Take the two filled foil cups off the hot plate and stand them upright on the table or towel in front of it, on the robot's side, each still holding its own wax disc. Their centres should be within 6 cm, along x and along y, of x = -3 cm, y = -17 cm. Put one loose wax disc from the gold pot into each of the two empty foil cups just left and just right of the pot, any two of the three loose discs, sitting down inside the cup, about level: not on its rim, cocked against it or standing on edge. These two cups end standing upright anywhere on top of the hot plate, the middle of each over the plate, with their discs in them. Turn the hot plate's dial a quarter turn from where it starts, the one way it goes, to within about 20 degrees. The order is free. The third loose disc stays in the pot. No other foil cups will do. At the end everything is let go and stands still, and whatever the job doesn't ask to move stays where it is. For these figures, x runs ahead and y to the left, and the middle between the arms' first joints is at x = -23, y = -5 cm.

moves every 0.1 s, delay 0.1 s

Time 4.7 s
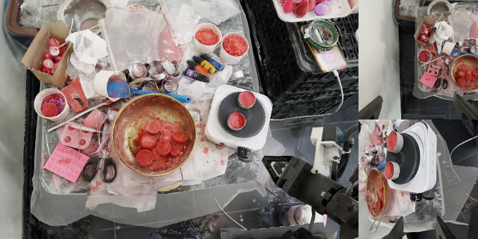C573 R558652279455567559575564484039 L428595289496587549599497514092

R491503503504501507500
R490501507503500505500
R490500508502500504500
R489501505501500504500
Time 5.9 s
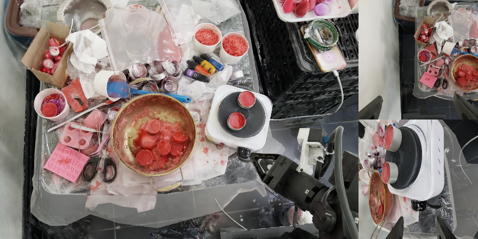C573 R554657282452562562570570485039 L428595289496587549599497514092

R498498501
R499498501
hold
hold
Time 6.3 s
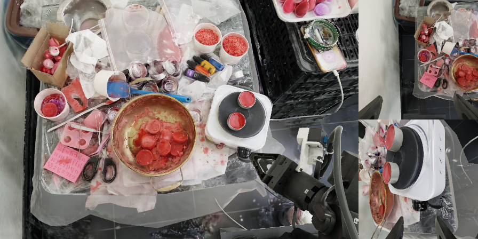C573 R553657282452562562570570485039 L428595289496587549599497514092

hold
R495507502499499500500
R491512503
R491514500496500502500
R494515499494502502500
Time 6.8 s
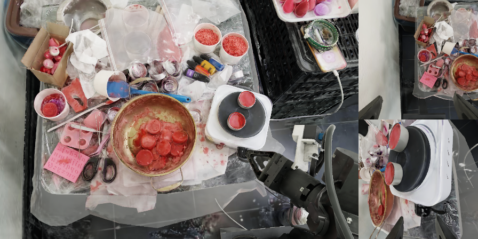C573 R551658284450560563571569490039 L428595289496587549599497514092

R495512502495503501500
R495511502496503501500
R497511501496503501500
R499509500496503501500
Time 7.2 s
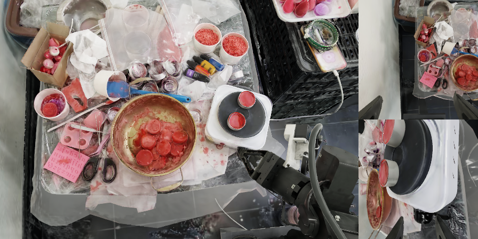C573 R549661285450560562571570489039 L428595289496587549599497514092

R499508501497502500500
R498506503
R497506504499502499500
R498506502
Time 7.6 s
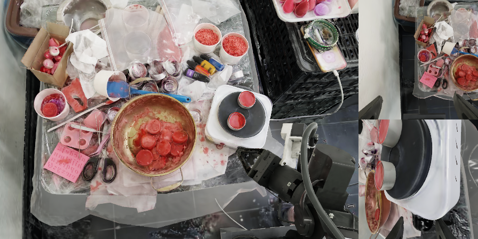C573 R548662287450560562570570489039 L428595289496587549599497514092

R500505500
R501503499
R501503499
R501502499
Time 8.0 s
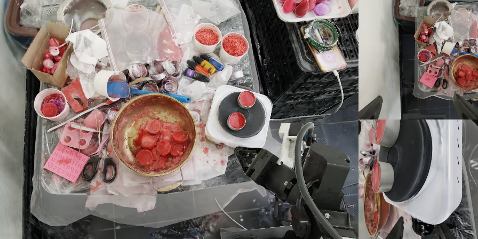C573 R547663287451561563570570487039 L428595289496587549599497514092

R501502499
R501502500
hold
hold
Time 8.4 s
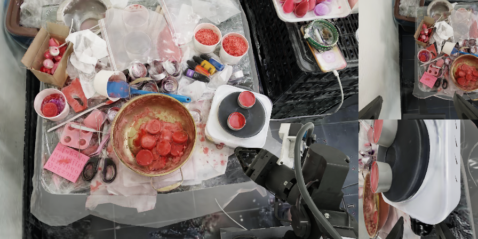C573 R547663287452561562570570486039 L428595289496587549599497514092

hold
hold
R500499501501499500495
R500499500501500500495
R500494504500500493490
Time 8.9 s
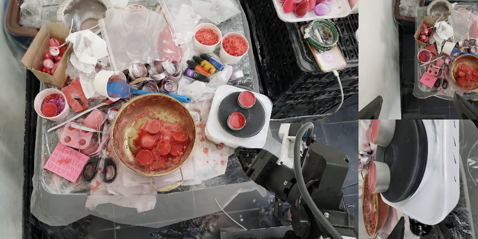C573 R548664287452562562570570486035 L428595289496587549599497514092

R500488508500500485490
R503489510498501479490
R504490511497502476490
R504490511498502475495
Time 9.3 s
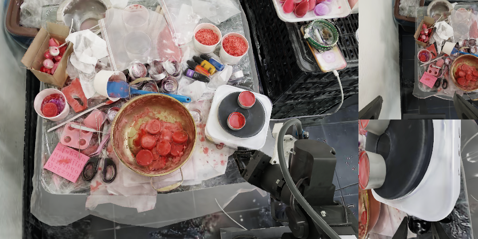C573 R546664286461573556580557483028 L428595289496587549599497514092

R503488512499501475495
R503488512499501476495
R502488512499501476505
R501488512499501476500
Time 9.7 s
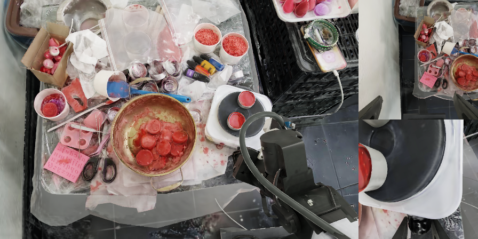C573 R546664286482585550593532479028 L428595289496587549599497514092

R501489512499501476500
R501490512499501476500
R500490511499501476500
R499490511499500477500
